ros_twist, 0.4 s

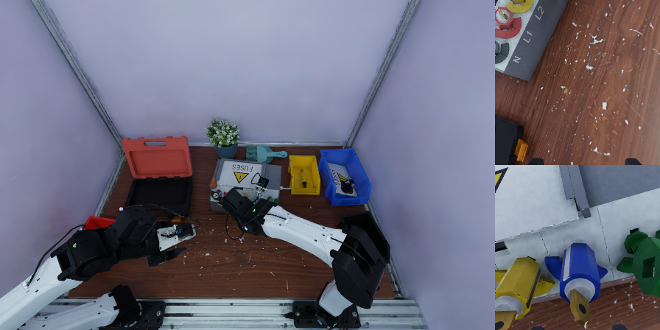R 302 -83 155, 70 -10 -71, -33 -92 -20, 41. L 146 130 232, 41 -50 -76, -91 -30 -29, 48. Camera -117 -69 877, 64 1 -77, 0 -100 -1

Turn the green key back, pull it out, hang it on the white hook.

right_twist: {linear: {x: -0.020, y: -0.021, z: 0.021}, angular: {x: -0.48, y: 0.08, z: 0.45}}
right_gripper: {position: 0.042}
left_twist: {linear: {x: 0.000, y: 0.000, z: 0.000}, angular: {x: 0.00, y: 0.00, z: 0.00}}
left_gripper: {position: 0.049}
